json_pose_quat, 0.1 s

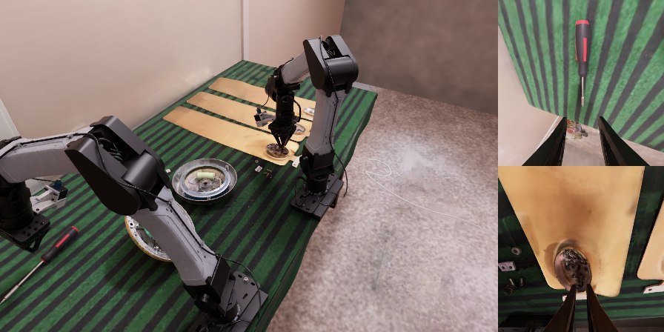R 187 -361 42, -2 1 -100, -7 -100 0, 16. L 418 386 123, 27 10 -96, -94 -18 -29, 46. Camera -240 488 700, 43 -65 -63, -83 -56 0
{"right": {"position": [0.187, -0.361, 0.042], "rotation": [0.003, -0.999, 0.033, 0.011], "gripper": 0.016}, "left": {"position": [0.418, 0.386, 0.123], "rotation": [0.126, -0.763, 0.629, -0.074], "gripper": 0.046}}

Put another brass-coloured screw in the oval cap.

{"right": {"position": [0.185, -0.336, 0.072], "rotation": [0.003, -0.997, 0.082, 0.011], "gripper": 0.015}, "left": {"gripper": 0.045}}
